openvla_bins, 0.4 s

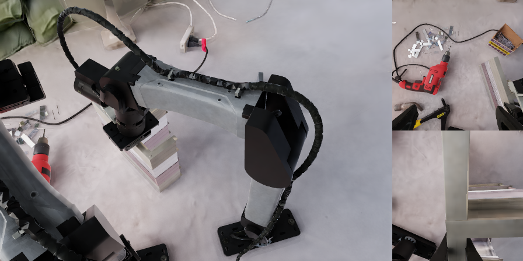R -150 27 636, -17 44 88, 72 -56 41, 14. L -325 -51 459, -26 7 96, 88 -38 27, 93. Camera 712, 0 -57 -82

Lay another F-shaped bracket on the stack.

127 127 127 129 127 129 136 128 128 128 128 128 128 255
